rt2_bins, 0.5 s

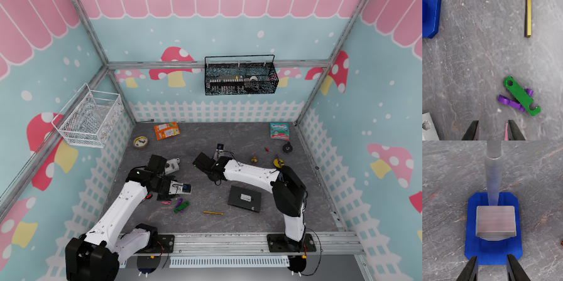R 331 4 114, 67 -13 -73, -19 -98 0, 30. L 183 192 126, 14 -43 -89, -98 9 -20, 28. Camera -125 46 876, 63 -1 -78, -1 -100 0

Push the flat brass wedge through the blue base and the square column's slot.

0 128 128 128 128 128 128 172 112 93 91 102 150 122 178
